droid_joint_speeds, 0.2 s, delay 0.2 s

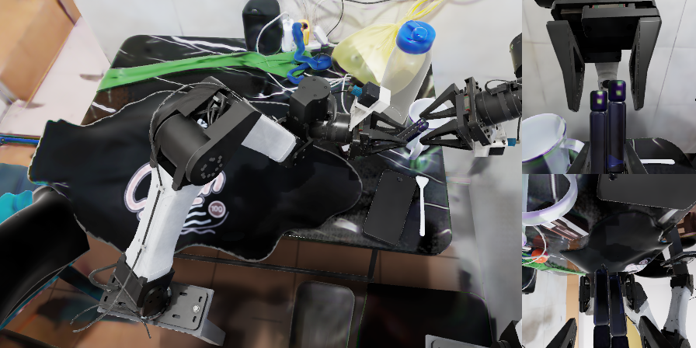R joints 4 111 93 -70 -50 96, 363 -149 177, -2 76 -65, -100 1 5, 55. L joints -33 130 69 58 56 1, 361 -110 144, 0 -100 -3, -100 0 1, 29. Camera -81 10 727, 47 18 -86, 21 -97 -9

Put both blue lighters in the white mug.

[-0.01, 0.02, 0.03, -0.03, -0.02, -0.03, 0.76, 0.00, 0.01, 0.00, 0.00, 0.01, 0.00, 0.76]
